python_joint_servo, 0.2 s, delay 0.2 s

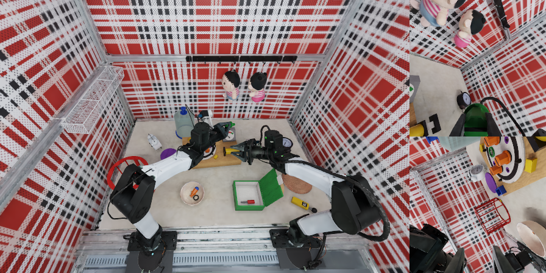R joints 20 81 48 8 -45 91, 327 -57 205, 35 89 -31, -43 -14 -89, 31. L joints -37 92 64 26 6 -53, 401 -25 302, 72 -69 -5, -38 -45 81, 21. Camera -140 91 837, 66 -2 -75, -2 -100 1
right.servo_j([0.348, 1.419, 0.832, 0.142, -0.793, 1.592])
right.gripper.move(0.031)
left.servo_j([-0.653, 1.613, 1.119, 0.446, 0.113, -0.926])
left.gripper.move(0.021)

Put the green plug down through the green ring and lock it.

right.servo_j([0.374, 1.458, 0.890, 0.105, -0.732, 1.614])
right.gripper.move(0.032)
left.servo_j([-0.589, 1.672, 1.416, -0.154, -0.026, -0.777])
left.gripper.move(0.010)
